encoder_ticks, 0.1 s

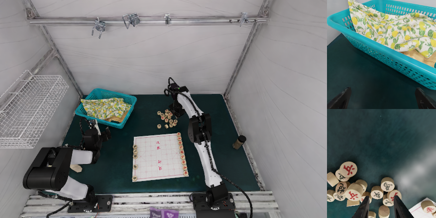R joints 17 149 144 -79 0 69, 496 -148 56, 9 2 -100, -79 -61 -8, 35. L joints -1 89 21 43 -13 -7, 376 330 79, 88 21 -42, 24 -97 1, 93. Camera -127 -52 872, 64 -1 -77, -2 -100 0
2237,3739,3681,1144,2051,2832,35,2033,3056,2282,2533,1897,1972,93

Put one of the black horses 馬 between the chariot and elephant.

2238,3765,3676,1139,2052,2833,34,2033,3056,2282,2533,1897,1972,93
